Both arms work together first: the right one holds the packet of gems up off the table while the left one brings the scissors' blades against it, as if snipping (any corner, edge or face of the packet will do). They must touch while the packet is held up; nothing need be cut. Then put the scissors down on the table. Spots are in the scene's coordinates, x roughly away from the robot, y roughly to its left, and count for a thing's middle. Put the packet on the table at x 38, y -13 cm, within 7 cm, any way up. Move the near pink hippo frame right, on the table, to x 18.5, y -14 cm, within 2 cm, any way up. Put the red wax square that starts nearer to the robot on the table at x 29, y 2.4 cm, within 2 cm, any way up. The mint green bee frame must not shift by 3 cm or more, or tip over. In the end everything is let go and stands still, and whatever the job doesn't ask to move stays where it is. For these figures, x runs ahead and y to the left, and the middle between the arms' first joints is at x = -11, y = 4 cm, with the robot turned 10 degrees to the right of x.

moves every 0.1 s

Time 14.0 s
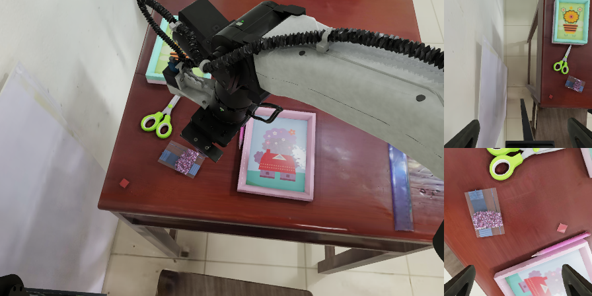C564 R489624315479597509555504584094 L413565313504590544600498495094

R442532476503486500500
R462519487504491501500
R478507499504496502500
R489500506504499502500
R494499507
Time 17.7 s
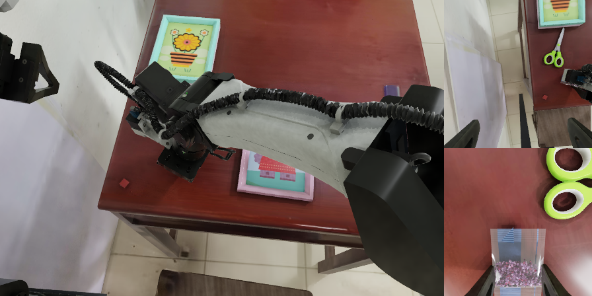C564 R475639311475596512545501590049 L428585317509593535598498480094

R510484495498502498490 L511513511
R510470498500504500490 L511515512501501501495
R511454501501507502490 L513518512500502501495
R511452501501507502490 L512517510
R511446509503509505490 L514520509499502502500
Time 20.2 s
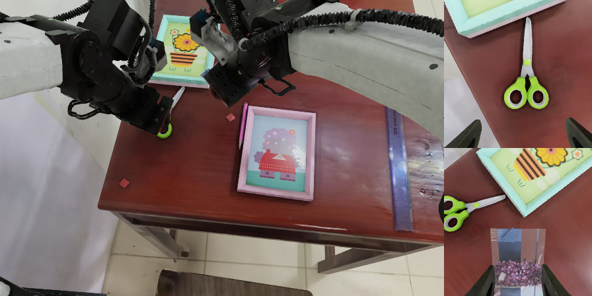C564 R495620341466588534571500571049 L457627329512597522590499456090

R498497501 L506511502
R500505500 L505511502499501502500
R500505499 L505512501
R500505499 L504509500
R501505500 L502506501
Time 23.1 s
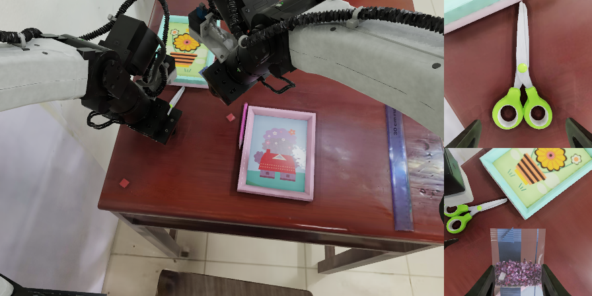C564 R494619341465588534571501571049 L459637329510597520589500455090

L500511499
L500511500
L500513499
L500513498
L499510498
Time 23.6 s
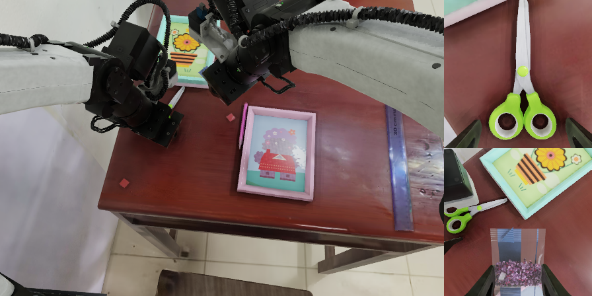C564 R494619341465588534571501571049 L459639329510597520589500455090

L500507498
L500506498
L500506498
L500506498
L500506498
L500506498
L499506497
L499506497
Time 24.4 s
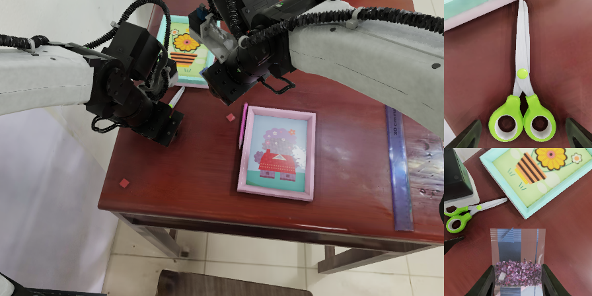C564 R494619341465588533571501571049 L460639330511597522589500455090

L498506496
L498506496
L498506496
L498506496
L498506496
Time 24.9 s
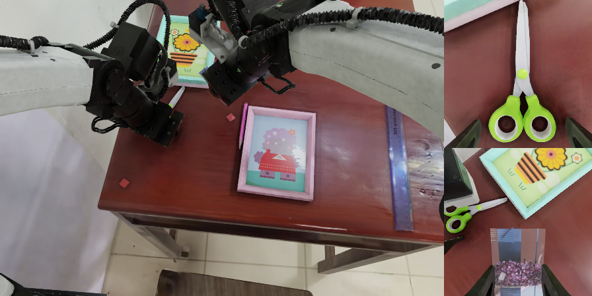C564 R494619341465588533571501571049 L460639330511597522589500455090

L498506496498500500460
L498506496498500500460
L497507494497500501460
L497506494497500501460
L497506494497500501460
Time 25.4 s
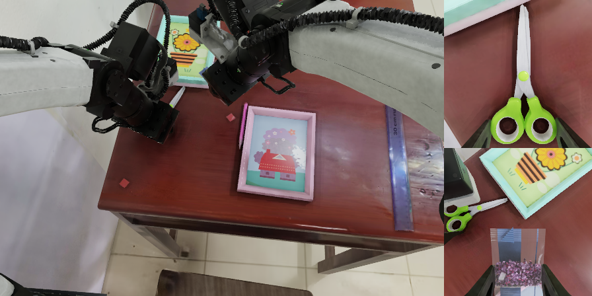C564 R494619341465588533571501571049 L460639331512597523589500455067

L497506494497500501460
L497491494497500501490
L497476494
L498460492501506498490
L500444491506513494490
L504434491513518490490
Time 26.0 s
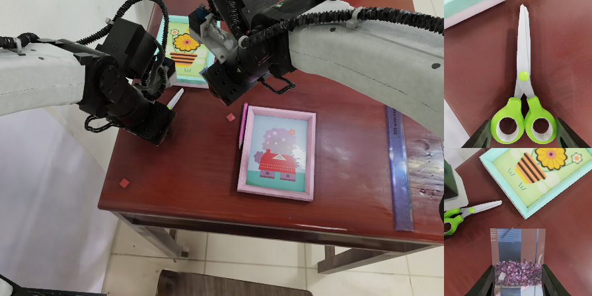C564 R494619341465588533571501571049 L459634328513597523587500451067

L508433489516522488490
L506453487513520490490
L506471490510516492490
L505482492508513493490
L507481497509512493490
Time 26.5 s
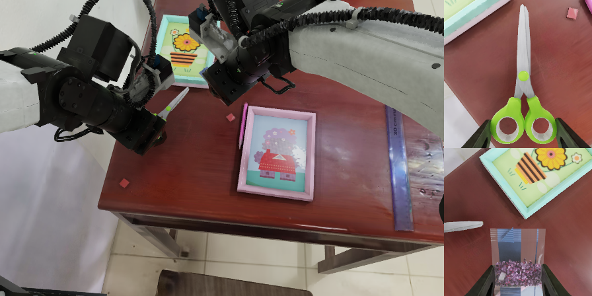C564 R494619341465588533571501571049 L460626321524594526577498436067

L509475502512511492490
L509472506513509491490
L508472508512507492490
L508473509510506493490
L507474511510504494490
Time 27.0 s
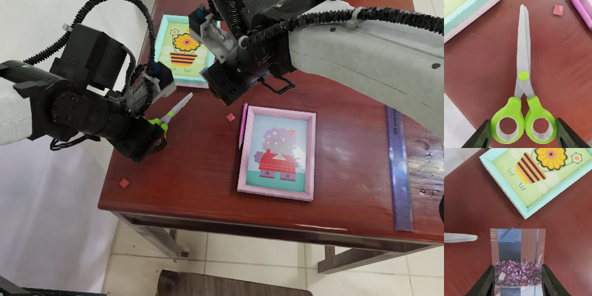C564 R494619341465588533571501571049 L461626319528592527573498431067

L506475510509504494490
L505475510509503494490
L505475509508503494490
L505477509508503495490
L504485507505502497490
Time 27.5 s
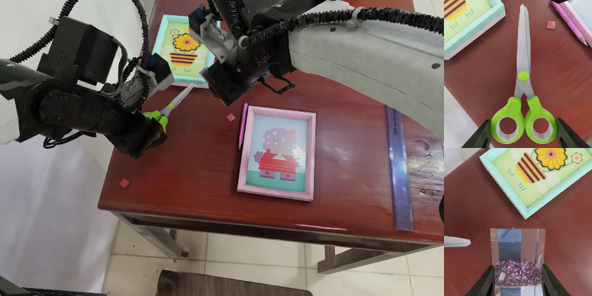C564 R494619341465588533571501571049 L462621320533589532571499429067

L503492505503501498490
L502495504
L501496504
L501496504
L501496503
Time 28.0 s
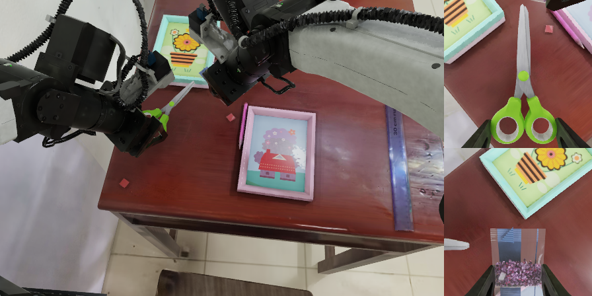C564 R494619341465588533571501571049 L463620321534588533570499429067

L501497503
L500498502
hold
hold
hold
L505498505500500500507
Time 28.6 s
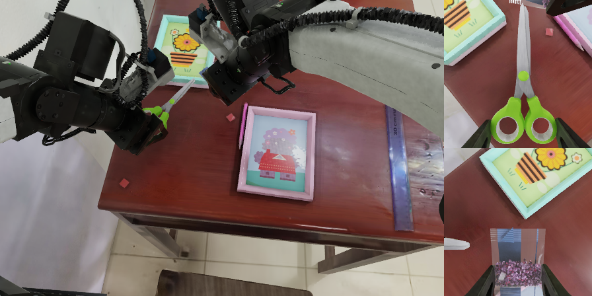C564 R494619341465588533571501571049 L463619322535587534570500429067

L510497510
L513498512
L514506510497499502500
L509514502494499503500
L507520499494499503500
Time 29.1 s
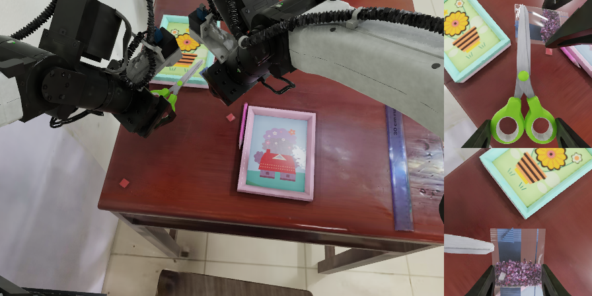C564 R494619341465588533571501571049 L467615327537585537570501428068

L504521499494498503500
L503521499495498503500
L504521499496498503500
L504520499497498502500
L503522498497498502500
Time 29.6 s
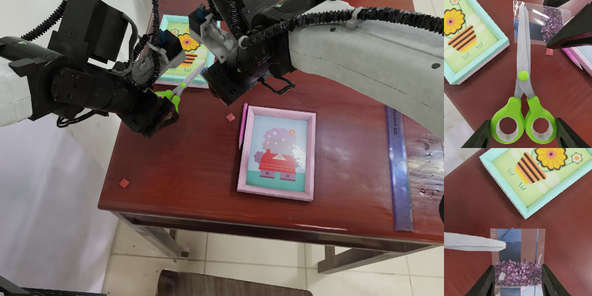C564 R494619341465588533571501571049 L468617328537586536570500428068

L501525497496498503500
L500528495495498503500
L499528493494499504500
L498527491494499504500
L498525490494498504500
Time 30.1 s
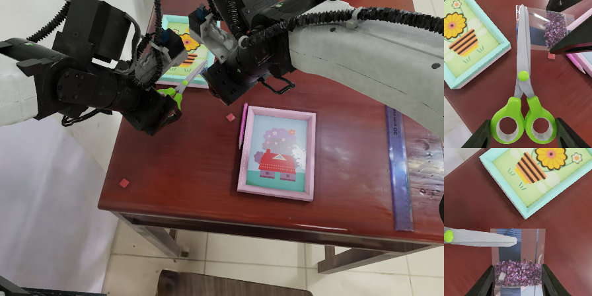C564 R494619341465588533571501571049 L469617330537585538570501428068

L498524490494498504500
L498525490494498504500
L497525490494499504500
L497522491494499504500
L498513495496499502500
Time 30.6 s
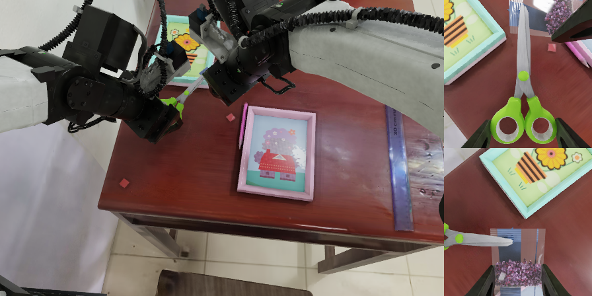C564 R494620341466588533571501571049 L469622328536587534570499428068

L499505497
R500498500 L498503498
R500498500 L498503498
R499498500 L498503498
R499498500 L498503498
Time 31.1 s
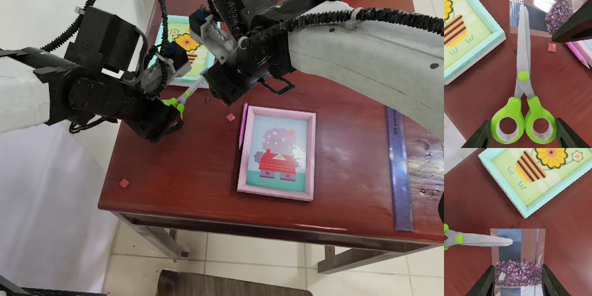C564 R494620341466588533571501571049 L469623328535587534570499429068

R499498500 L498503498
R500498501 L498503498
R500498501 L498503498
R500498501 L498502498
R499498500 L498502498
R499498500 L498502498
R499498500 L498502498
R500498501 L495495495
R499498501 L492487492
R499498501 L488484487
R499498501 L486481484499500502500
R507498506499505500490 L484485484499500503500
R515498511498510499490 L486488487499500503500
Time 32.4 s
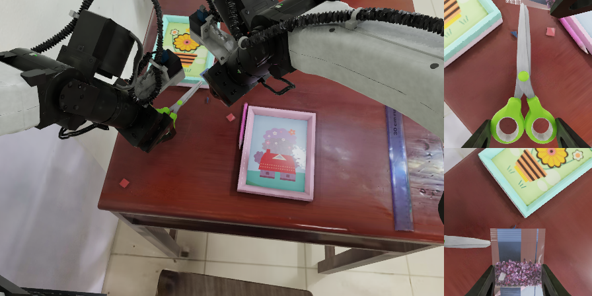C564 R495620341466588533571501570049 L465623322531591529571498430068

R523500516496516499490 L488495490499501503500
R530501521494521498490 L490497492499502503500
R534506524493525497490 L492500495498502504500
R536512521492526496490 L494505497498502505500
R536517517490526495490 L495510498497503506500
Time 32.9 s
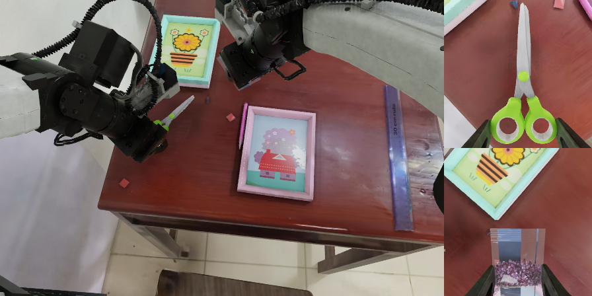C564 R504619349474590535585504552049 L461627318524594523572498431068

R536517516490526495490 L497516498495503506500
R536516517491526495490 L499516499495503506500
R537516516491526495490 L500514501496503505500
R537518515490526495490 L503509504499503502500
R537519515490526495490 L505505506502504500500
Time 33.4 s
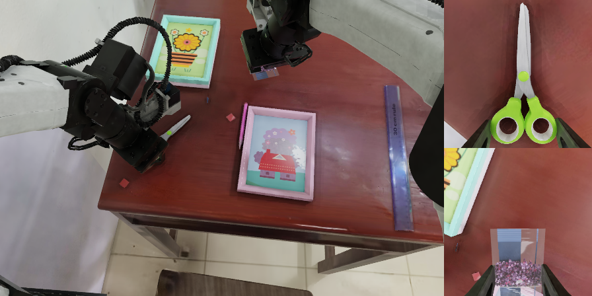C564 R515624357486593533596505526049 L458637316515598513573498432068

R536523512490526494490 L507501507504504498500
R535525510489526494490 L508501508505504498500
R531529506490523494490 L508501508505504498500
R528532503491519495490 L508502508504504498500
R523531498493513495490 L507500507504504498500
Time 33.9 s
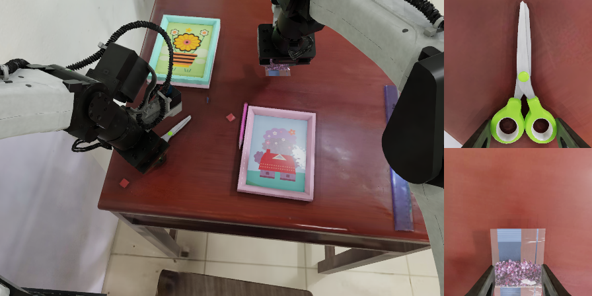C564 R523632363496596527600504501049 L458639316515598514573499432068

R517527497495509496490 L507500505503504498500
R512521498497506496490 L506500505503504498514
R510521497498504496490 L506499504502504498500
R509519498498504497490 L506498504502504498506
R508517499498504497490 L505497503502503499500
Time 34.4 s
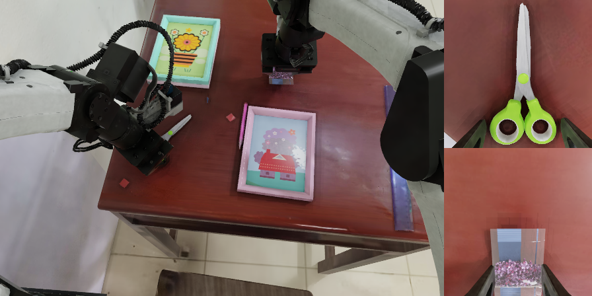C564 R525636361498597524600502498049 L458639317515598515573499431080

R507511501499503497507 L505494503502503499504
R507510502500503497500 L505492503502503498505
R507510502500503497514 L506481504501503498500
R507510502500503497500 L507470505501503498500
R506509500499503498505 L505461504502503498500
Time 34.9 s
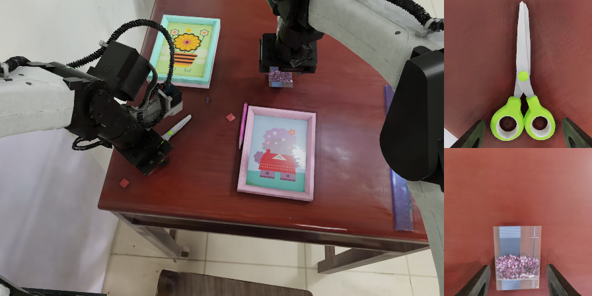C564 R526637362500597525600501497061 L458638317515598514573499431083

R505506499499502498500 L504455502503503497500
R504500499499501499507 L497460492501501499495
R503495499499501499509 L492466486499498501495
R502480500499501500505 L488476482497496503495
R501465501 L486483479496494504495
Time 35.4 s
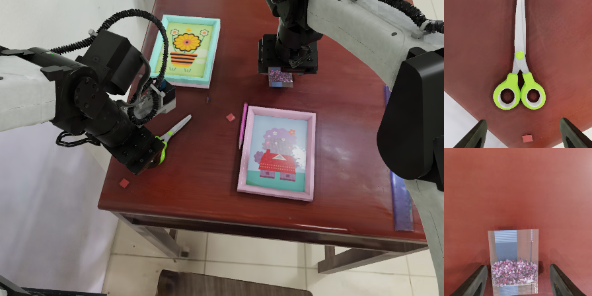C564 R526637363501597525600500495068 L455631312511599510574499433077

R501461501 L488486482497494503495
R503457492499500500500 L487490480496494503495
R505460482497500499500 L487493479495493504495
R507461477497500499500 L487494479495493504495
R507458471498501499495 L485498477495492504495
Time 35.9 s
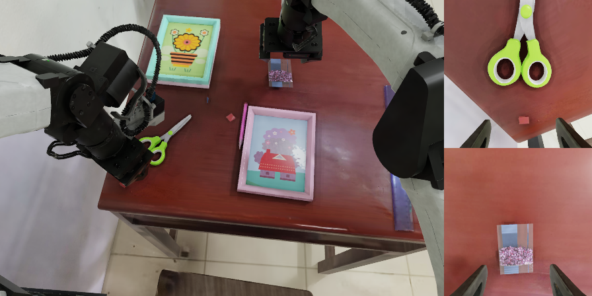C564 R527629362501597524600500494067 L450633305503600502580499440069

R507455466499501500495 L484502474494492505495
R507460459501502500494 L488499481496494503495
R505467461504502502500 L494493490499496501495
R502475464506502502494 L499489498501498499495
R497478470508501504500 L500488499502499499495
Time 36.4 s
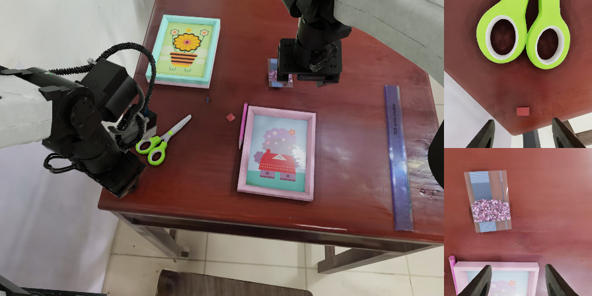C564 R533627345506599516599495491057 L446636300498600497583499445060

R495479473509501504494 L500488499502500499495
R496478473509501504500 L500488499502500499495
R497477473510501504495 L500490500501500499495
R497477472510501504500 L500493500501500499495
R498478471509501504494 L501497500500500499495
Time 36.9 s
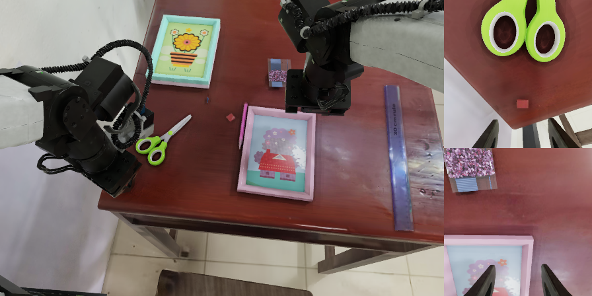C564 R535629330507598517599495488049 L446634299499600498583500445052

R498480472508501504500 L502497502501500499495
R498483473508501504494 L502498502501500499495
R498485475507501504500 L502498502501500499495
R497485481507501503500 L502498502501500499495
R496486487507501503500 L502499502501500499495
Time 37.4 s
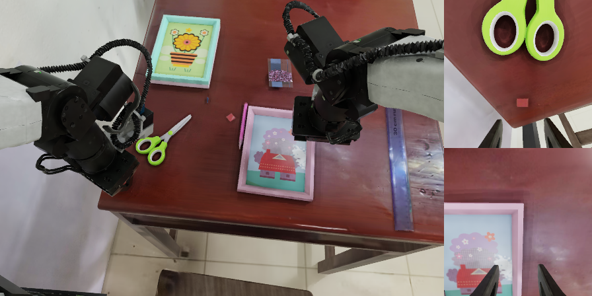C564 R537631319507598518599496486042 L446633299499600498583500445044

R495488490507500503500 L502499502500500499495
R496489491506500503500 L502499502500500499495
R496488492506500503500 L502499502500500500495
R495486494506500503500
R495486495506499503500
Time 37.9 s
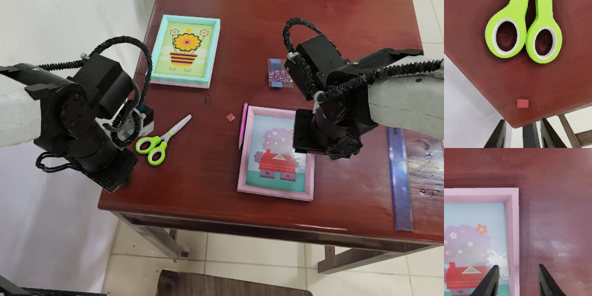C564 R538634315507598518599496484042 L446633300499600499584500445037

R495486495506499503500
R496487494506499503500
R495486495506499503500
R495483498506499503500
R494482501506498503500
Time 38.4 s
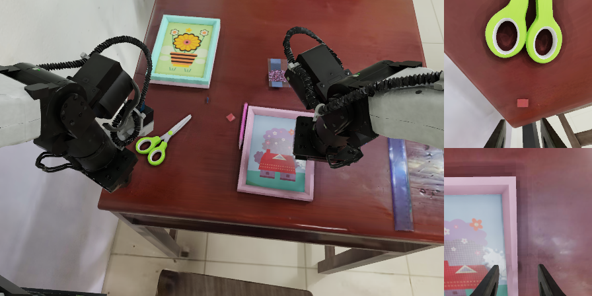C564 R538635313507598519599496484042 L446633300499600499584500445037

R494481501505498503500
R495482500505498503500
R495482499504498502500 L500502500
R496484499504498502500 L500502500
R497490499
